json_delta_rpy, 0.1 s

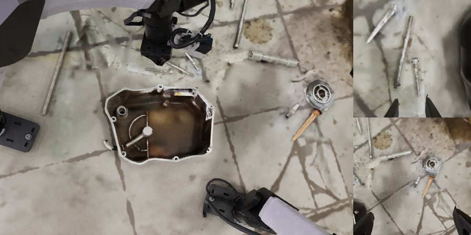R 274 -359 311, 45 -1 -89, -1 -100 0, 92. L 279 10 61, -12 -21 -97, -98 -13 15, 28. Camera 2 0 698, 23 -11 -97, 31 -93 18

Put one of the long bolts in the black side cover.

{"left": {"position": {"x": -2.5, "y": 1.4, "z": -9.2}, "rotation": {"roll": 0.4, "pitch": 0.1, "yaw": 1.3}, "grip": 0.31}}
